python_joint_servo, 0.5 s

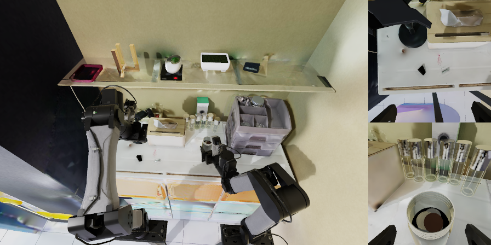R joints 23 93 21 58 2 0, 372 -69 58, 91 33 -26, 34 -94 0, 85. L joints 12 78 99 -85 7 11, 277 259 254, 44 -3 -90, -2 -100 2, 92. Camera -96 41 774, 66 3 -75, 5 -100 1
right.servo_j([0.393, 1.630, 0.372, 1.012, 0.041, -0.007])
right.gripper.move(0.085)
left.servo_j([0.201, 1.360, 1.730, -1.488, 0.125, 0.189])
left.gripper.move(0.092)

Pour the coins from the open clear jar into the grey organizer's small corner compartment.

right.servo_j([0.407, 1.748, 0.462, 1.092, 0.062, -0.010])
right.gripper.move(0.080)
